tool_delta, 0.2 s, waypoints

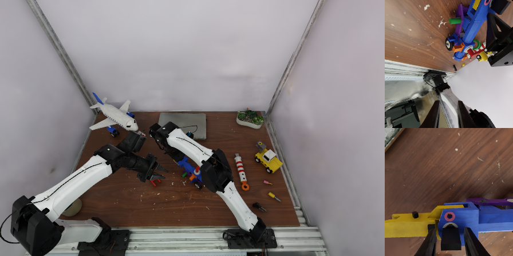R -63 801 468, 18 97 18, 71 0 -70, 36. L -114 698 326, 71 70 1, 43 -44 79, 24. Camera 896, 0 78 63, 100 -1 0

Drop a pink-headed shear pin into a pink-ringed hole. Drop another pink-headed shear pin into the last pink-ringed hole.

R500503493500499500501 L509502498500504497501
